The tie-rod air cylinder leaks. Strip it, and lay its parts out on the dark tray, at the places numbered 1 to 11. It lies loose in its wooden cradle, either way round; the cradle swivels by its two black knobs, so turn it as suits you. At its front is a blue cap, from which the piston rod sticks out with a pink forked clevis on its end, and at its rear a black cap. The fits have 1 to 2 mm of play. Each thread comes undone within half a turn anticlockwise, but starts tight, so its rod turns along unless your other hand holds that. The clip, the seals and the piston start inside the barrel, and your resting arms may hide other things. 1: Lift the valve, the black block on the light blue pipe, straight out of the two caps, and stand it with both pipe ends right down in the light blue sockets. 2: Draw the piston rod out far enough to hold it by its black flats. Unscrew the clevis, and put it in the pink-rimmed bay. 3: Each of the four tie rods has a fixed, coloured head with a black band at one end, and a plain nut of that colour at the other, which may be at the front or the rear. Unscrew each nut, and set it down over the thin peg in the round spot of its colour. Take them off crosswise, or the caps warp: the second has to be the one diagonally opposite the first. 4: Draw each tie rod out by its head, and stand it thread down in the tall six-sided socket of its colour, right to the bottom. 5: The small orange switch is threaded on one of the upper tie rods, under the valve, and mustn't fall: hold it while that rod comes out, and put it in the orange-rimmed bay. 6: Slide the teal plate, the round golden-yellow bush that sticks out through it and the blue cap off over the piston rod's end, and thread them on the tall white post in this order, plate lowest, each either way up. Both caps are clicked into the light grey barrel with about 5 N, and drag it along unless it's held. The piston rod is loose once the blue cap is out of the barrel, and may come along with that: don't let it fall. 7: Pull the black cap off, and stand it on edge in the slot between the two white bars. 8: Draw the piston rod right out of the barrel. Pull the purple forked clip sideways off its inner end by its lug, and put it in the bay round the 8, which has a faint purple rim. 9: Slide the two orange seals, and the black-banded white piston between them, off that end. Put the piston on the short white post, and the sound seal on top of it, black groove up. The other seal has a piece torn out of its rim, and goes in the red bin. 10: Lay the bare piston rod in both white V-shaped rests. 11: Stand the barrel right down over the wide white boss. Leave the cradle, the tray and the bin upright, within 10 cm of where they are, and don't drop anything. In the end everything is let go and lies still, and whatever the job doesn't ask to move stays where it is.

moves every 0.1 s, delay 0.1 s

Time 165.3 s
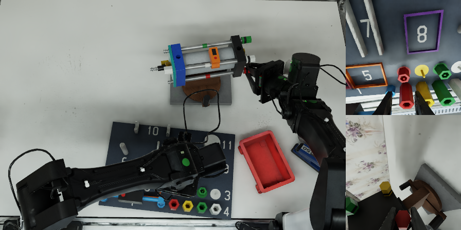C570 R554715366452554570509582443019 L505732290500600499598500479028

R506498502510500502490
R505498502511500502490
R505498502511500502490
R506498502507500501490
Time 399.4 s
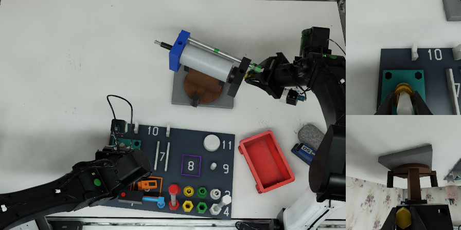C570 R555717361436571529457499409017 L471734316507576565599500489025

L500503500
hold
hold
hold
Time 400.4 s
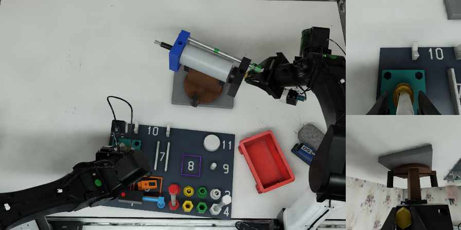C570 R555717361436571529457499409017 L471735316507576565599500489039

hold
L500492496
L500483493
L500474492
L503466492
L502466492
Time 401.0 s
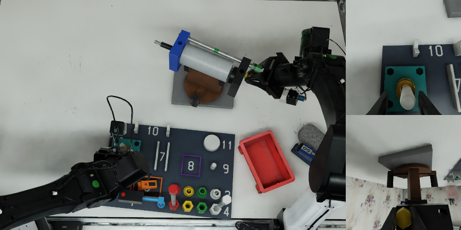C570 R555717361436571529457499409017 L470732314507577564599501488039

L499469490
L503473495502502503500
L509476500504505506500
L518476509508510510500
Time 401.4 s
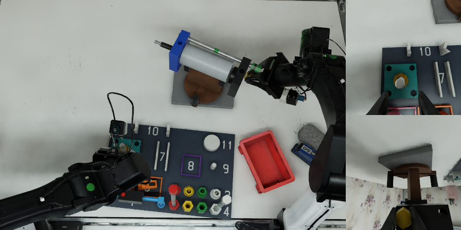C570 R555717361436571529457499409017 L472724312509577564599500486039

L525477514510514513500
L529478519513517515500
L531478523515519515500
L533478526517520513512
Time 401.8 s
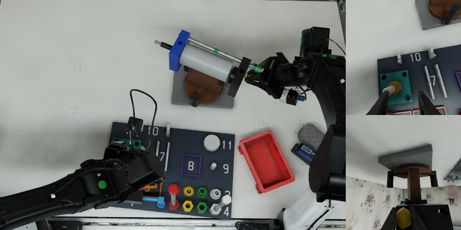C570 R555717361436571529457499409017 L479719315510573567595512473039

L536478529518520512512
L538478530519520511516
L540478530520520510510
L540477529521520508514
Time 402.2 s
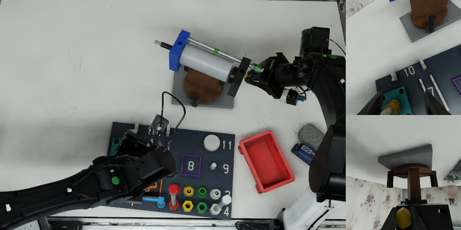C570 R555717361436571529457499409017 L489717320515566574585529456057

L540476529522520507509
L539476528523519506517
L538478526523519506512
L536481523523519506514
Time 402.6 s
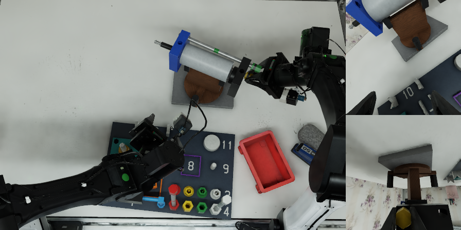C570 R555717361436571529457499409017 L500715326526554580572544446076

L534483520523519506508
L533483516523519506508
L533482514522520505500
L532481511523520505500
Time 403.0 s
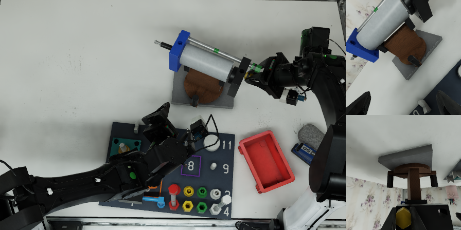C570 R555717361436571529457499409017 L509714331536542583556561444089

L531481510523520505500
L529482507523519505500
L528481506524519505500
L526481505524519506500
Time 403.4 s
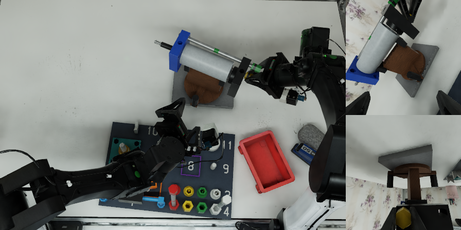C570 R555717361436571529457499409017 L516713333548531582540575448090

L524481504524518506500
L523482504524518507500
L522483504525517508500
L523484506525516509500
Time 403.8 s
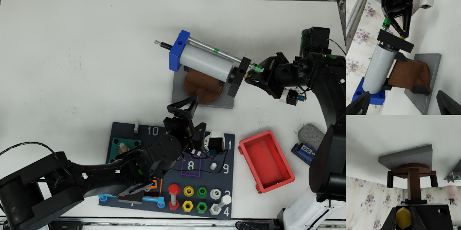C570 R555717361436571529457499409017 L522712335559521578524588458090

L524483509525515509500
L527480513524513509500
L527475515523511506500
L524476514520509505500
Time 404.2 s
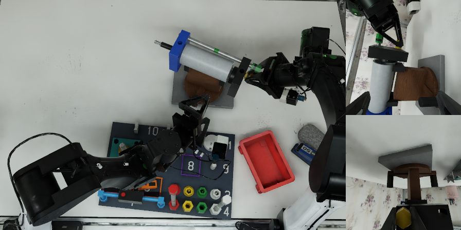C570 R555717361436571529457499409017 L528714337566515573507596474090

L518480509515507502500
L514483507512505502500
L513485507510504500500
L513485508509503500500
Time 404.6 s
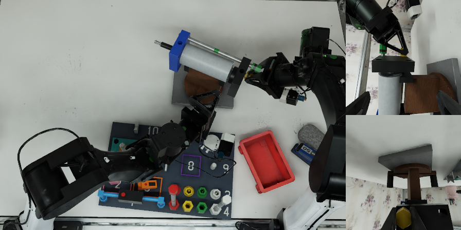C570 R555717361436571529457499409017 L532712340569511571499599485090

L512486509508503499500
L511487509508503499500
L510488509507503499500
L509490508506502499500
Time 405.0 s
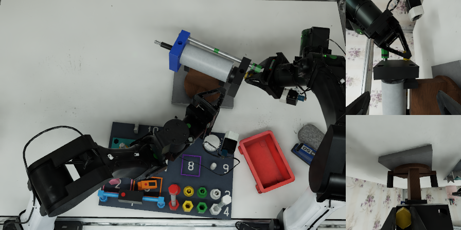C570 R555717361436571529457499409017 L535711342570509571497600491090

L508489505505502498500
L506489503504502498500
L505490502503502497500
L504491502503502497500
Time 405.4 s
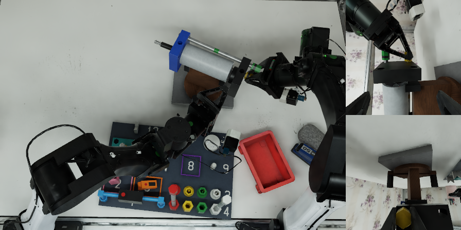C570 R555717361436571529457499409017 L536710343570508571495600493090

L504491502503502497500
L504491502503501497500
L502492502502501497500
L501494501
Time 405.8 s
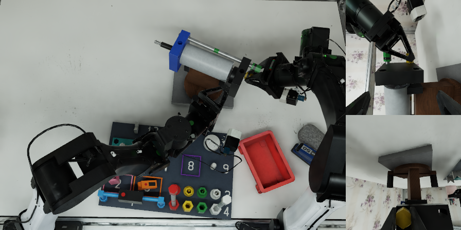C570 R555717361436571529457499409017 L537709343571506570496600495090

L500497500
hold
hold
hold
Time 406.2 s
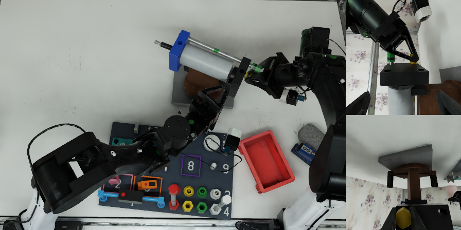C570 R555717361436571529457499409017 L537708344572504569498600496090

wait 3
L500502501
L501502502501500500500
L501502503
L502501504503500499500
L502498504503500499500
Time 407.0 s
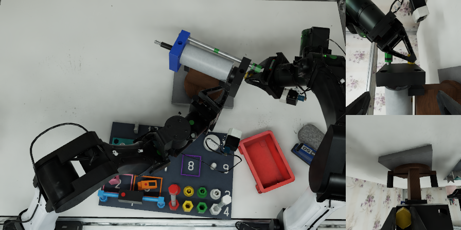C570 R555717361436571529457499409017 L538709344572505569498600496090

L502495505504500498500
L501495504504500499500
L501494505504500498500
L502495505504500499500
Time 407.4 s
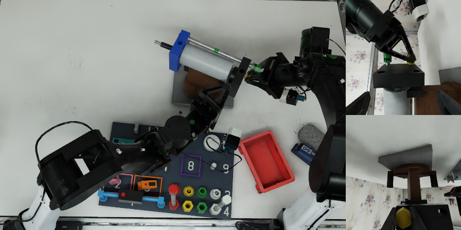C570 R555717361436571529457499409017 L538710345572503569498600498090

L502496505504500499500
L501496503503500499500
L501496502
L500496501
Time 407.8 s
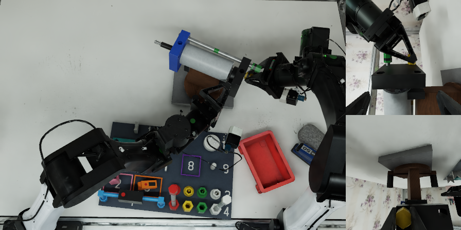C570 R555717361436571529457499409017 L539710346572501570499600500090

L500496501
L500496501
L500497501
L500498501
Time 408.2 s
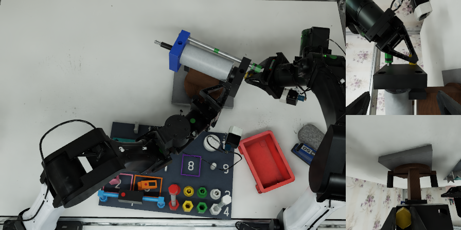C570 R555717361436571529457499409017 L539710346572500569500600501090

hold
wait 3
L500500501
L501499502500499500500
L501500502
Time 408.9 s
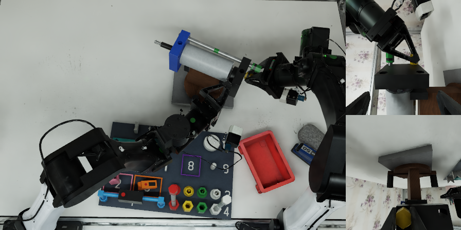C570 R555717361436571529457499409017 L539709346572499569500600501090

L502501502
L501504502
L502505502
L502505502
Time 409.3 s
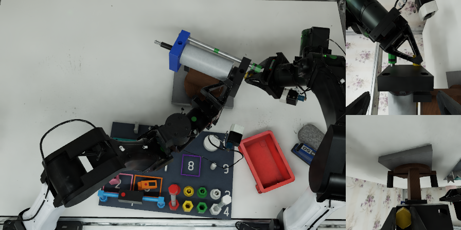C570 R555717361436571529457499409017 L539708347572498569501600502090

L502505502
L501505502
L501506502
L501507502
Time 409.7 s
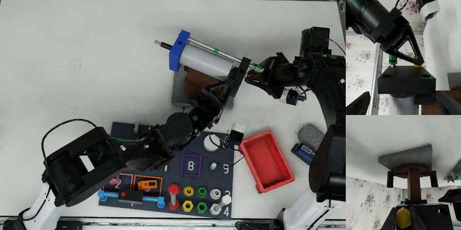C570 R555717361436571529457499409017 L540708347572497569502600502090

L501507503
L501507503
L501507503
L501507503
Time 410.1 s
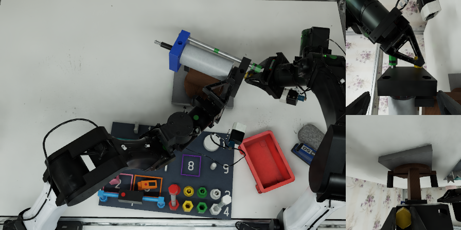C570 R555717361436571529457499409017 L541708348572497569502600503090

L501507503
L502507504
L502508504
L503508504
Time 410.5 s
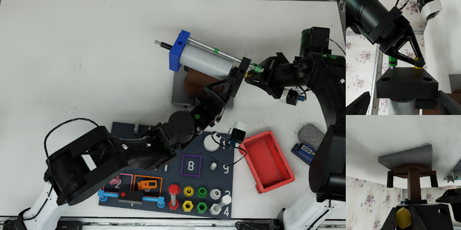C570 R555717361436571529457499409017 L542707348572497570502600503090

L502508504
L503509504
L502509504
L503509504499500503500
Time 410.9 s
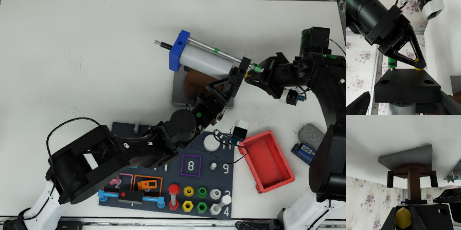C570 R555717361436571529457499409017 L543707349572496570502600503090

L503509503499500503500
L503508503498500503500
L503508503498500503500
L503508503498500502500
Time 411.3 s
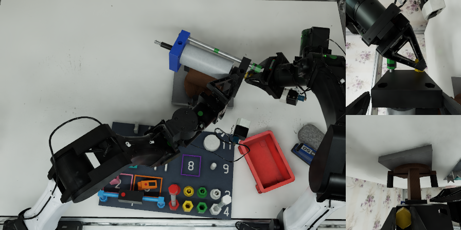C570 R555717361436571529457499409017 L543708350571496570502600503090

L503508504498500502500
L503509504498500503500
L503508503498500503500
L503508503498500503500
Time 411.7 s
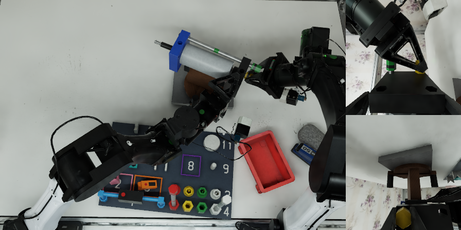C570 R555717361436571529457499409017 L544708352571496570502600503090

L504509503498500503500
L503508503498500502500
L503508503498500502500
L503507503498500503500
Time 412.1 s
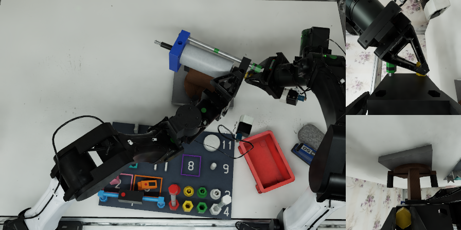C570 R555717361436571529457499409017 L545707352571496570502600504090

L503506503498500503500
L503506503498500503500
L503505503
L502505503
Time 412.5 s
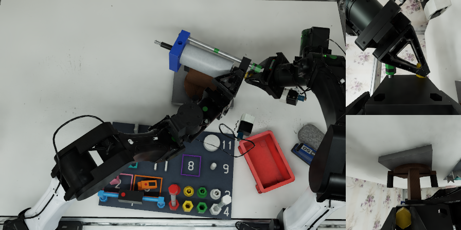C570 R555717361436571529457499409017 L546707353572497570501600503090

L501505502
L500505501
L501505501
L500505501
L500505501
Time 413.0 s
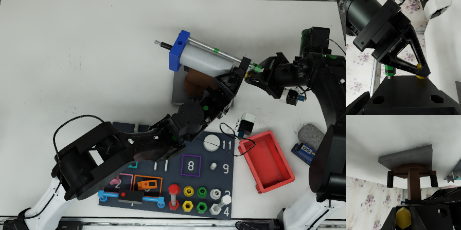C570 R555717361436571529457499409017 L547707354572497570501600503090

L500505500499500501460
L500505500499500501460
L500501500499500500460
L500501500499500500460
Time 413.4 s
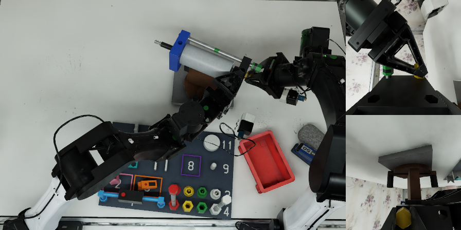C570 R555717361436571529458499409017 L547708354572499570500600502079

L500501500499500500460
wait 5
R500499500 L500500500
R500498500 L500499500
R500498500 L500497499
R500497500 L500496499
R500497500 L500496499
R500497500 L500496499
R500497500 L500496499
R500497500 L500496499
R500497500 L500496499
R500497500 L500497499
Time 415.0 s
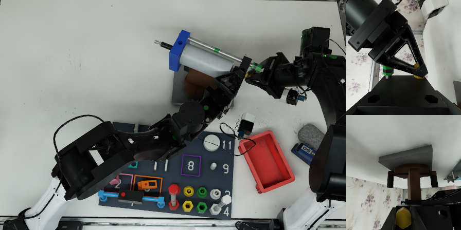C570 R555717361436571529457499409017 L547708354572499570500600502079

R500497500 L500497499
R499498500 L499497499
L499498500
L499498500
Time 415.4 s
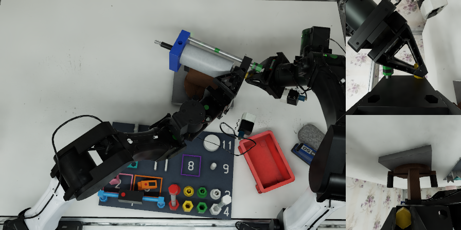C570 R555717360436571529457499410017 L547708354572500570499600501079

L499498500
L500498499
L500498499
L500498499
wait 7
L499498500
hold
hold
R503499500
R506499500 L499498500
R506499499 L500497500
R507499498 L500497500
R508499498 L500496500
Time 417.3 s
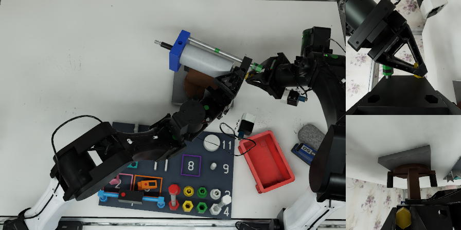C570 R556717360436571529457497410017 L547708353572500569499600501079

R508499498 L500496500
R508499498 L500496500
R508499499503499499490 L500496500
R508499499503499499490 L500496500
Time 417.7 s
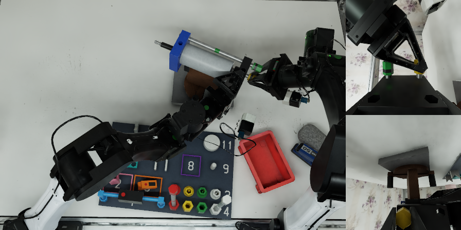C570 R557717359435571528457496410017 L547708353572500569499600501079

R508499498503499499490 L500496500
R507500498 L500497501
R506500499 L500498501
R505500500 L500498500
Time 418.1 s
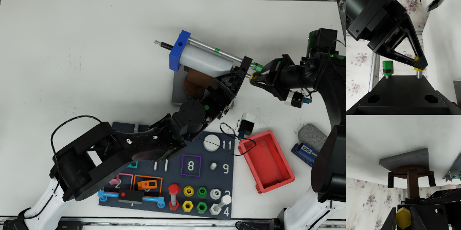C570 R558716359435571529457497410017 L547708353572500569499600501079

R504500500 L500498500
R504500500 L500498500
R504500500 L500498500
R503500500 L500498501
R503500500 L500498500
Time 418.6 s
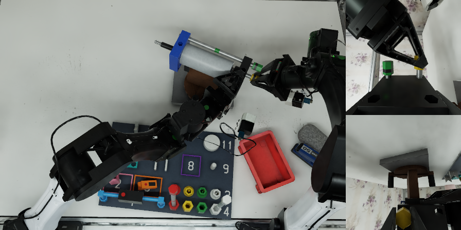C570 R559716359435571529457497410017 L547708353572500569499600501079

R502500500 L500498500
L500498501
hold
hold
